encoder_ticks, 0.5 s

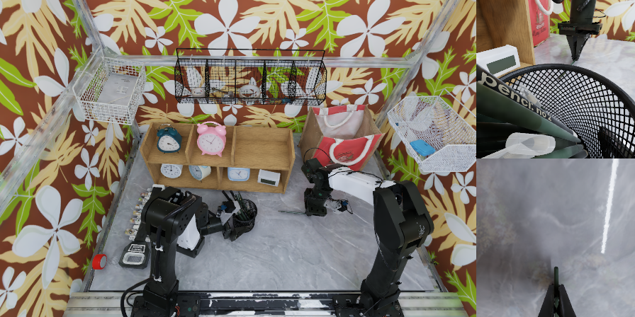R joints 19 108 71 -52 -3 116, 312 -184 21, -3 6 -100, -99 12 3, 5. L joints -20 117 20 81 48 12, 282 66 47, 34 -92 -19, -94 -35 1, 83. Camera -124 97 872, 64 -1 -77, 0 -100 1
2266,3276,2855,1451,2010,3372,5,1815,3384,2274,2970,2591,2186,83

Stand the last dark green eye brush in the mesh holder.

2267,3224,2943,1327,2010,3373,0,1815,3384,2274,2970,2591,2186,78
